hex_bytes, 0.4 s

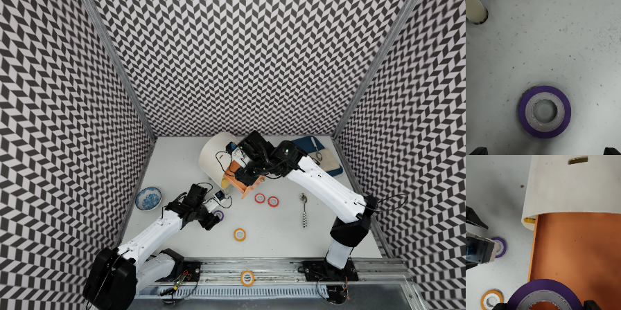R 27 590 391, -39 84 37, 61 -6 79, 52. L -99 814 323, 38 88 30, 62 0 -79, 74. Camera 882, -1 78 63, 100 1 0

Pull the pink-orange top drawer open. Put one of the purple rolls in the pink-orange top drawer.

8E994A9D67EE70E7EA8817FA7FE8097F87FC7FC2BC
